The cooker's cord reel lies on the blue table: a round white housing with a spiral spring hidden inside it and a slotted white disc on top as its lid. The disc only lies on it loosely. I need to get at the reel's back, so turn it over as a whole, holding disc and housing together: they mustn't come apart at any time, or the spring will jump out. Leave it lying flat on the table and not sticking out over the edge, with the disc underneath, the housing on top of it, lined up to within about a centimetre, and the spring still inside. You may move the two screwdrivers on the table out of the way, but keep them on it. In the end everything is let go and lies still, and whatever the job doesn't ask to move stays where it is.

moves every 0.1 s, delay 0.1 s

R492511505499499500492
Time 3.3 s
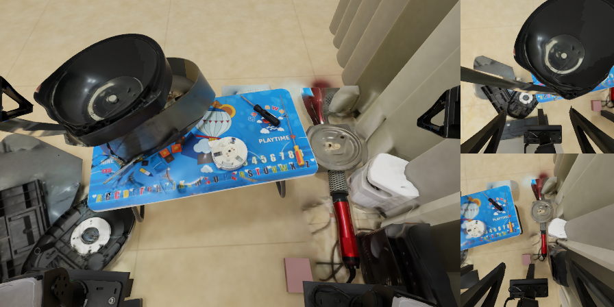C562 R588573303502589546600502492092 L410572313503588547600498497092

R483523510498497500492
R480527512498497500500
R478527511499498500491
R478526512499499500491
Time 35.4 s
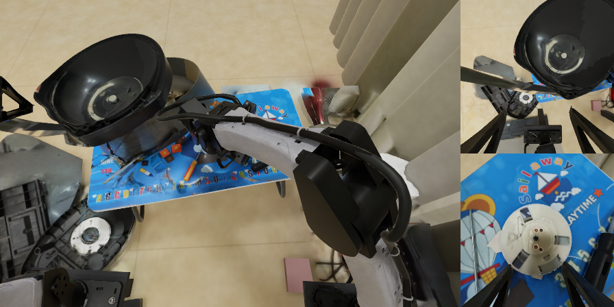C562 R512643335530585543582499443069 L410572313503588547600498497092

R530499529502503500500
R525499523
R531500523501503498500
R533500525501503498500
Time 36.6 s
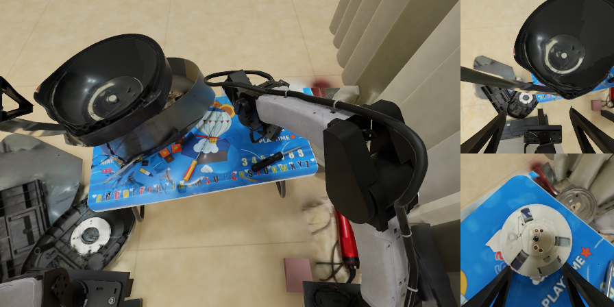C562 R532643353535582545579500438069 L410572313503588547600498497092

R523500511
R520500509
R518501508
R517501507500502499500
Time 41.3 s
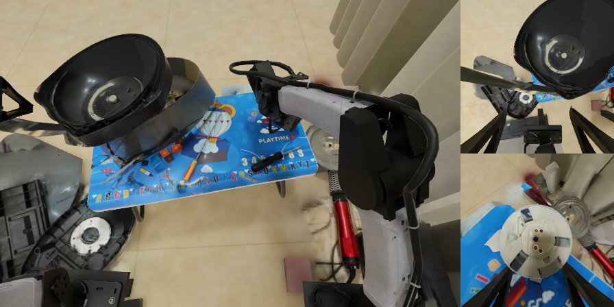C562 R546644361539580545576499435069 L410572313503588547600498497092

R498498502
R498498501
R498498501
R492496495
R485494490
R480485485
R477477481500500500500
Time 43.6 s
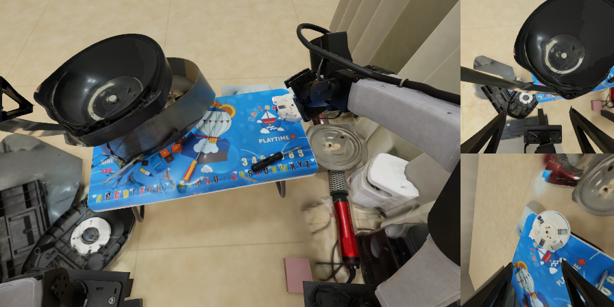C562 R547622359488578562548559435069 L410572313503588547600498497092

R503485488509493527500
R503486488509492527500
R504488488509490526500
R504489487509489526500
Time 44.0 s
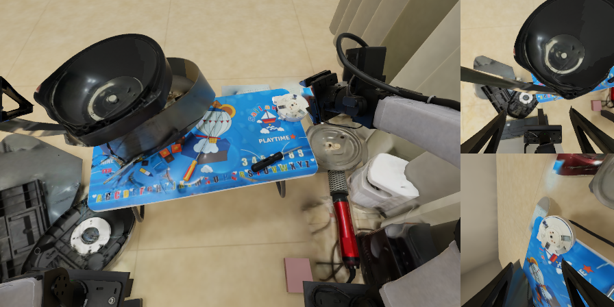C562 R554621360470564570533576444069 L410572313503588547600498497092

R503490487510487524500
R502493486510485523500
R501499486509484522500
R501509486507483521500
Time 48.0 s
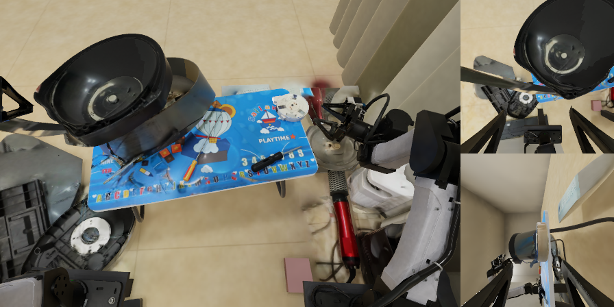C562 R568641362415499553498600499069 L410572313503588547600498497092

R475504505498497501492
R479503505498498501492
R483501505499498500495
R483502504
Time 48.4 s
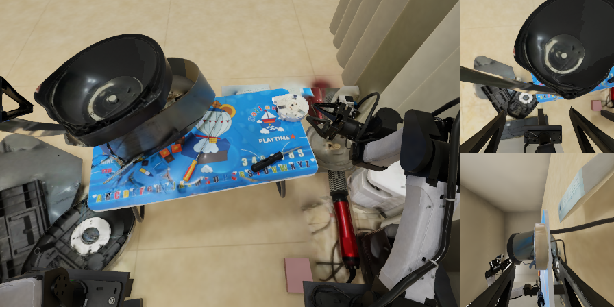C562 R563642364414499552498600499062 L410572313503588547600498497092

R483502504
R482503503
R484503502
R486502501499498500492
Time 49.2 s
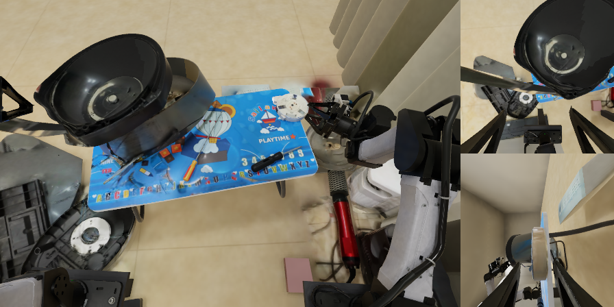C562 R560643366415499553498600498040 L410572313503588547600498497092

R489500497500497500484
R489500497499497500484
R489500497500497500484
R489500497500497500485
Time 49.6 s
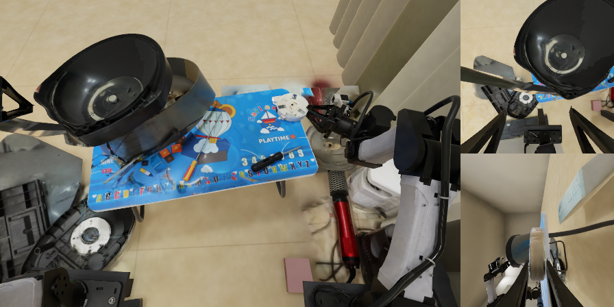C562 R560643366415499553498600498023 L410572313503588547600498497092

R489500497500497500486
R489500497500497500492
R489500497500497500492
R489499498500497500492
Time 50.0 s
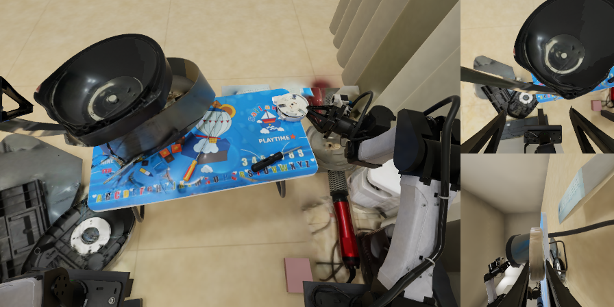C562 R560643366415499553498600498022 L410572313503588547600498497092

R489499498500497500490
R490499498
R492499498
R493499498
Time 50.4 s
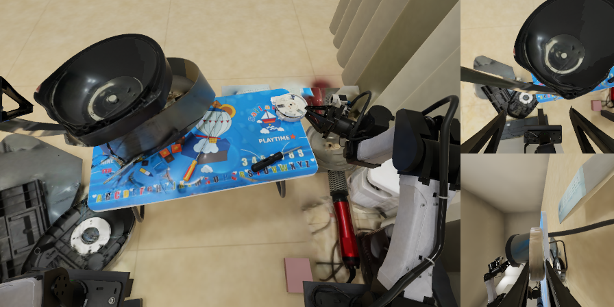C562 R559643366414500552498600498022 L410572313503588547600498497092

R494499498
R496499498
R498499499
hold
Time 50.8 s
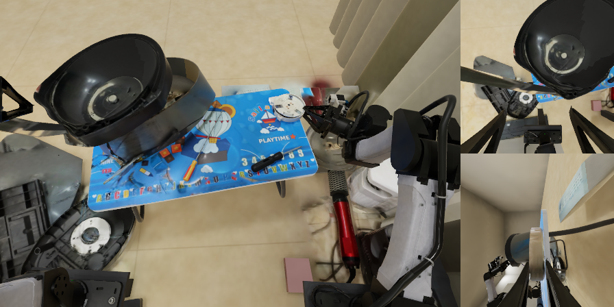C562 R558643366414500551498600498022 L410572313503588547600498497092

hold
R502495504502497500490
R505492508503494499490
R507493509503491499490
R508495504502490499490
R509499500502490500490
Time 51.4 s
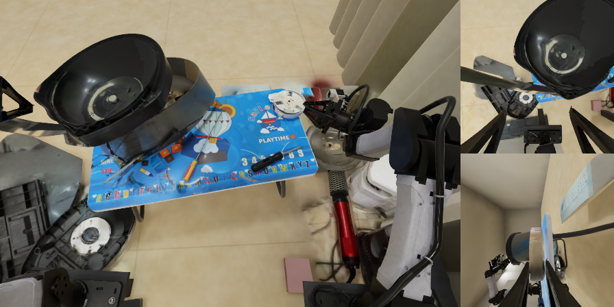C562 R558641370411499545499600499022 L410572313503588547600498497092

R509500499502490500490
R511501499501491500490
R513499500499492500490
R512498499500494500490
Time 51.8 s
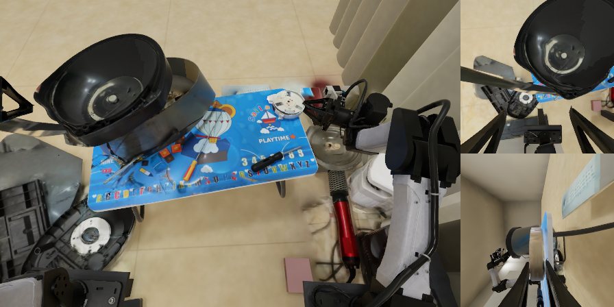C562 R558642370407499537498600499022 L410572313503588547600498497092

R510497498503496499490
R509499497502498499490
R509500498
R509497499504500499490
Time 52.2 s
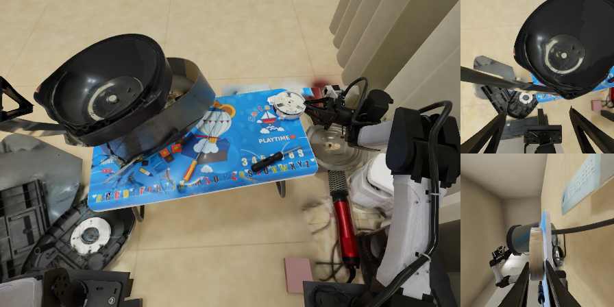C562 R558642370406499534498600497021 L410572313503588547600498497092

R509495499503500500490
R509496499
R509499499
R509501499
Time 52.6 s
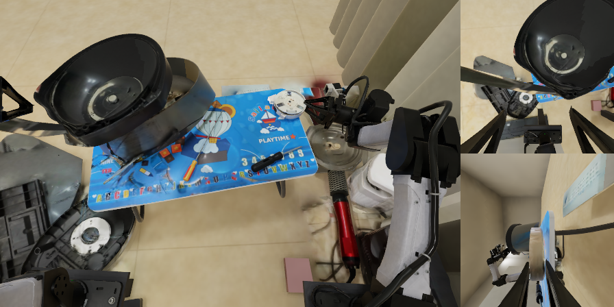C562 R558641370406499533499600502021 L410572313503588547600498497092

R509500499
R509499500
R508499500
R507499500
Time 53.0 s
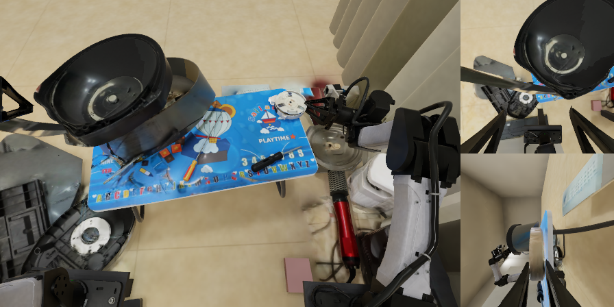C562 R559642370406499533498600500021 L410572313503588547600498497092

R506499500
R506499500
R506499500
R505499500
R504500500
hold
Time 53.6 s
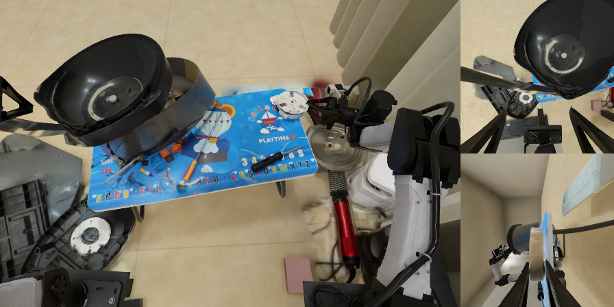C562 R561641370406498534498600500021 L410572313503588547600498497092

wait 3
R499501500
R499503499
R498504498499500500490
R498505497
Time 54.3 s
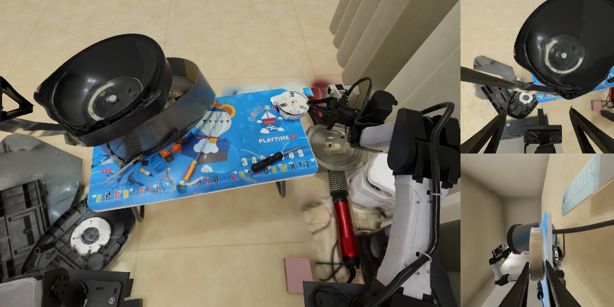C562 R561642369406498533498600500021 L410572313503588547600498497092

R498506497498500500490
R498507496
R498505496499500500540
R498504496499500500540
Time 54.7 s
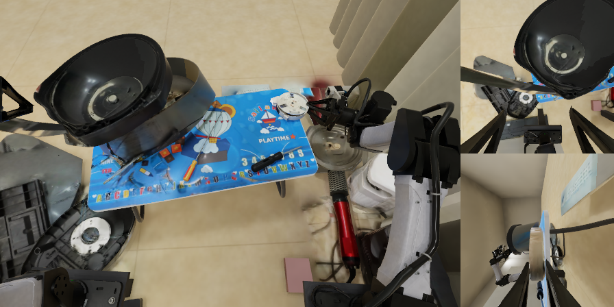C562 R561643369406499533498600498029 L410572313503588547600498497092

R498504496499500500537
R498504496499500500515
R498504496499500500507
R498504497
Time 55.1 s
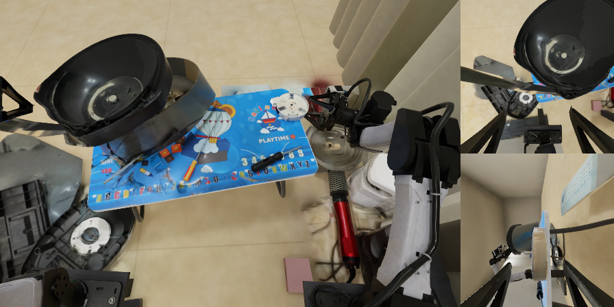C562 R561643369406499533498600499074 L410572313503588547600498497092

R498504496
R498504497
R498504497
R498503497
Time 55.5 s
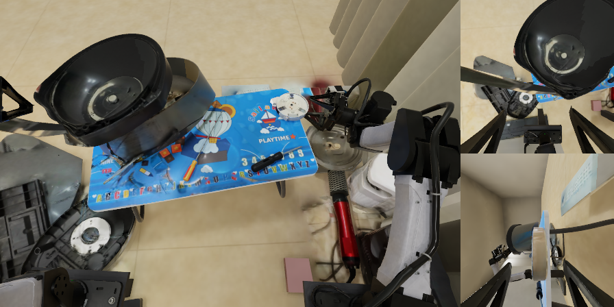C562 R561643369406499533498600499074 L410572313503588547600498497092

R498503497
R498503497
R498503497
R498503497
R498502497
R498500498
hold
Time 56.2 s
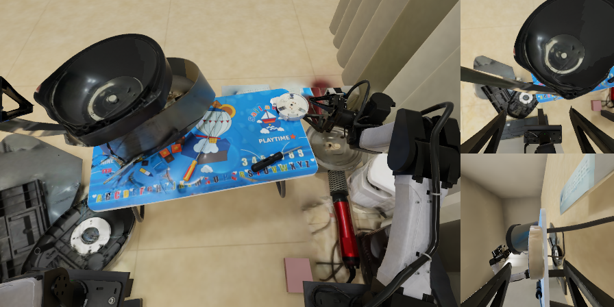C562 R560644368406499533498600497074 L410572313503588547600498497092

R499498501
R499497501
R499497501
R499498501
R499497501
R499497501
R499497501
R499497501
R490500499500502500500
R484502498500504500500
R486502500499505500500
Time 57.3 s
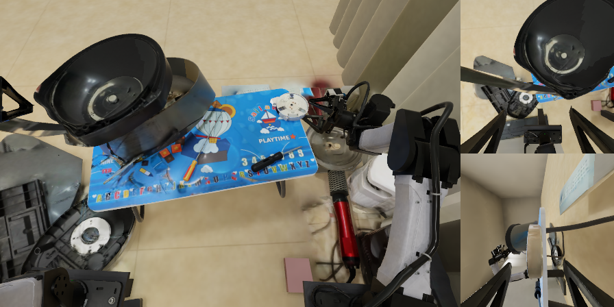C562 R560645367406499534498600499074 L410572313503588547600498497092

R482500502498504501492
R482497503500504500492
R483497503499504501495
R487496504499503501500
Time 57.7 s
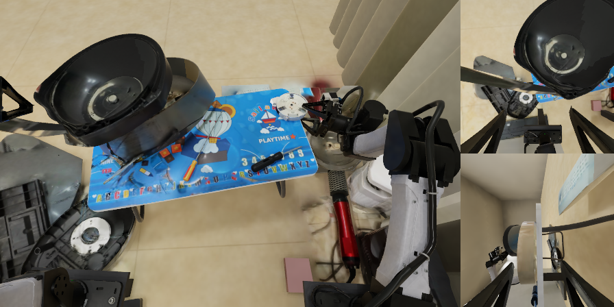C562 R556647366408499538498600498066 L410572313503588547600498497092

R487494504499502501494
R484495502499501501494
R482495501499501500500
R479495500
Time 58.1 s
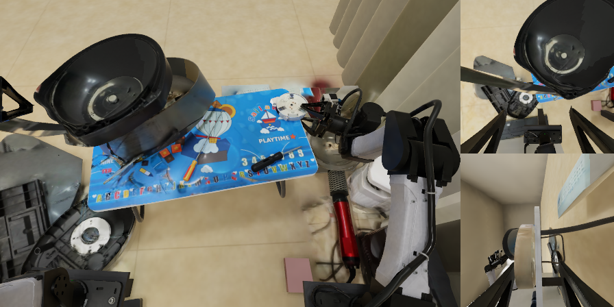C562 R556647367409499542498600498060 L410572313503588547600498497092

R478493499
R479491499
R479491499501497500500
R479491498501497500500
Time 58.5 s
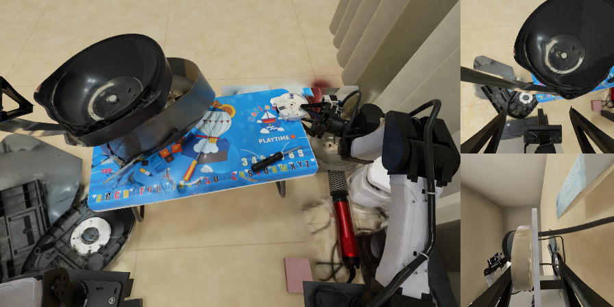C562 R556648368410500544498600497060 L410572313503588547600498497092

R479491498501497500500
R479492498501496500500
R479491498501496500500
R479492498501496500500
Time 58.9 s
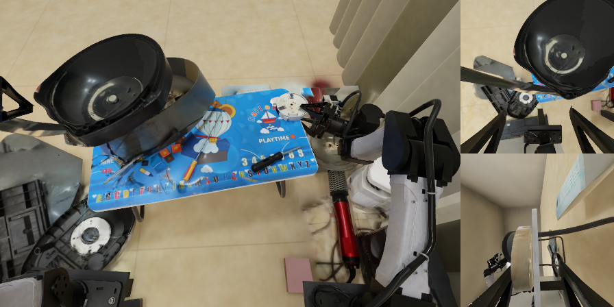C562 R556648368411500545498600497060 L410572313503588547600498497092

R479492498501496500500
R479491498501496500500
R479492498501496500500
R479492498501496500500
R479491498501496500500
R479491498501496500500
R500500500500500500500
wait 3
R498499500500500500524
R498499500500500500524
R498500500500500500512
hold
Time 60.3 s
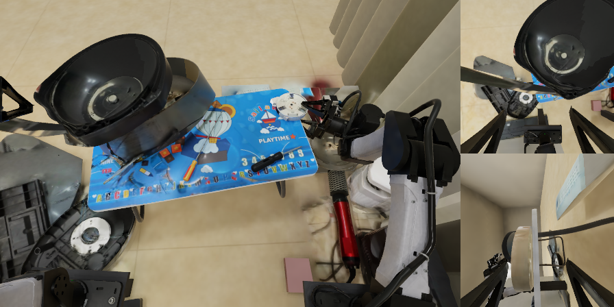C562 R556648368411500545498600497084 L410572313503588547600498497092

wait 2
R510495494
R522491489501502500500
R527484487501502499492
R531473491503503497492
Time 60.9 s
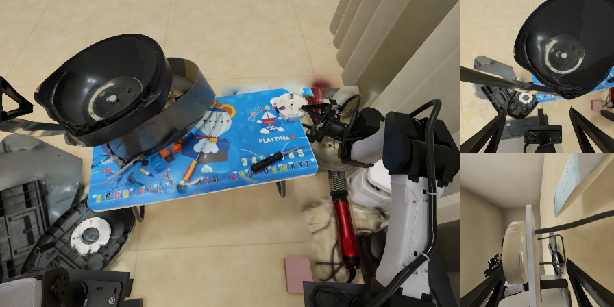C562 R558651364411501546497600492080 L410572313503588547600498497092

R523466497505502495489
R512466499508501494493
R505469500508500493490
R504472501506501493493
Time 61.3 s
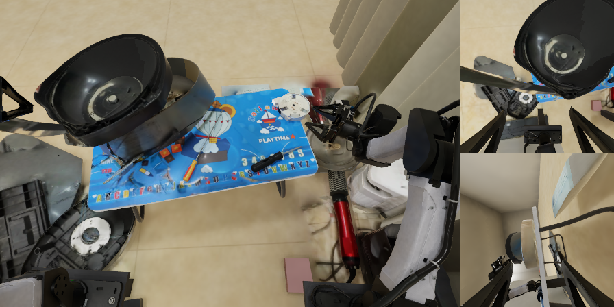C562 R563646362412505548499599488068 L410572313503588547600498497092

R504471502507501491490
R505469504508502490493
R505467505509503489487
R505467505509503489490
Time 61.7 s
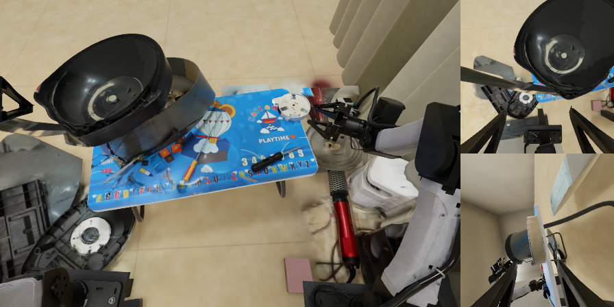C562 R563641361412511547503598482055 L410572313503588547600498497092

R503467505507503489485
R502467506506503488489
R495465509504504486484
R487461513504504483484
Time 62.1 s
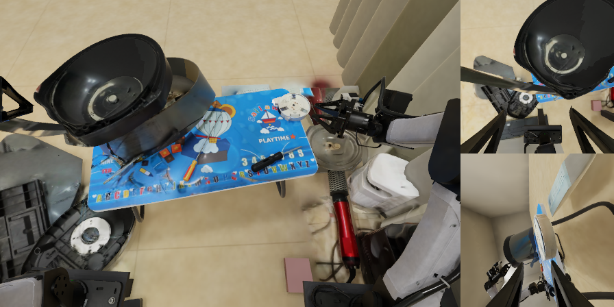C562 R564637360415520549510597477035 L410572313503588547600498497092

R473462518504503482484
R465465521504503482485
R469472520503504484488
R479487518503504488491
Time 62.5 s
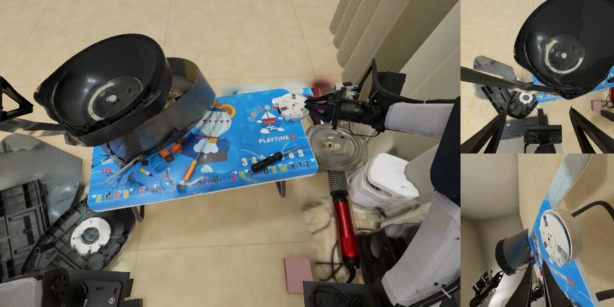C562 R553630362420537548526592472007 L410572313503588547600498497092

R489496517503505492494
R494501516503504494500
R495500513502503497500
R496503511502502498500
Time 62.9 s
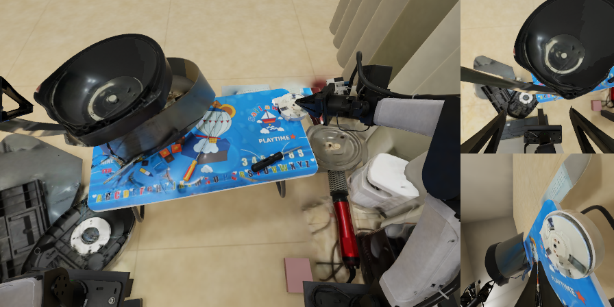C562 R550632365424542550532591473000 L410572313503588547600498497092

R497506510
R497510508
R496512507
R495511506
